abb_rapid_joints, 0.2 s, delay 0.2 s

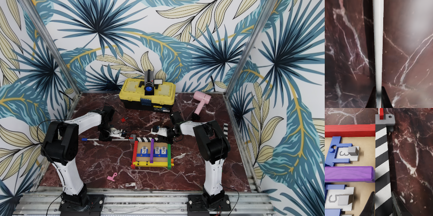R joints 21 115 63 -17 -41 -60, 334 -54 25, 0 71 -70, 100 -1 0, 22. L joints -11 111 71 -50 -3 79, 336 246 20, 0 4 -100, -100 1 0, 6. Camera -109 -63 898, 62 -1 -79, 0 -100 2
T_ROB_R: MoveAbsJ [21.4,114.6,63.3,-17.2,-40.8,-60.2], vmax, fine, tool0;
T_ROB_R: g_MoveTo 21.8;
T_ROB_L: MoveAbsJ [-10.9,110.6,71.1,-49.9,-2.6,79.0], vmax, fine, tool0;
T_ROB_L: g_MoveTo 6.4;

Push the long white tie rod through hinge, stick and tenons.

T_ROB_R: MoveAbsJ [21.8,114.7,63.3,-17.0,-40.6,-60.2], vmax, fine, tool0;
T_ROB_R: g_MoveTo 9.5;
T_ROB_L: MoveAbsJ [-11.8,110.8,71.2,-49.9,-2.6,77.9], vmax, fine, tool0;
T_ROB_L: g_MoveTo 0.0;
